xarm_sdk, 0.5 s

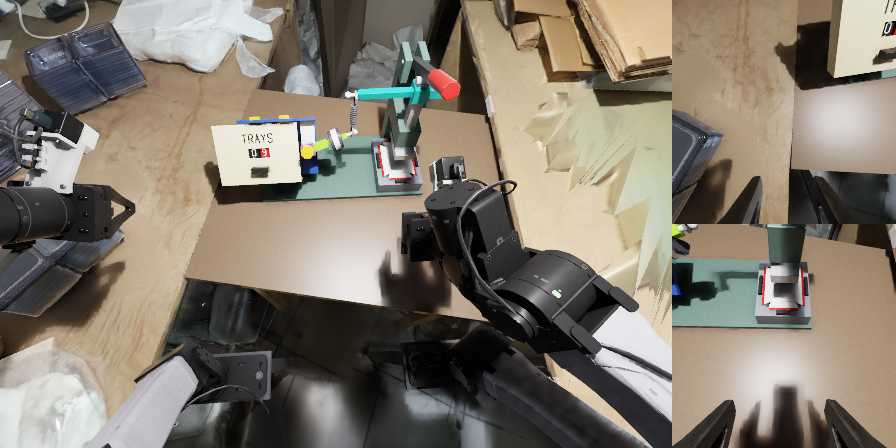R 230 -161 163, 72 -1 -70, 1 -100 3, 67. L 241 317 226, 52 -7 -85, -14 -99 0, 38. Camera 32 10 599, 41 -4 -91, -6 -100 1
right.set_servo_cartesian([230.0, -160.7, 163.2, 177.4, -45.9, 2.7])
right.set_gripper_position(617)
left.set_servo_cartesian([241.0, 317.3, 225.9, 179.8, -31.5, -7.9])
left.set_gripper_position(348)

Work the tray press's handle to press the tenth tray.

right.set_servo_cartesian([223.5, -160.9, 289.6, 177.1, -37.7, 4.3])
right.set_gripper_position(512)
left.set_servo_cartesian([240.9, 317.3, 225.8, 179.9, -31.4, -7.9])
left.set_gripper_position(347)
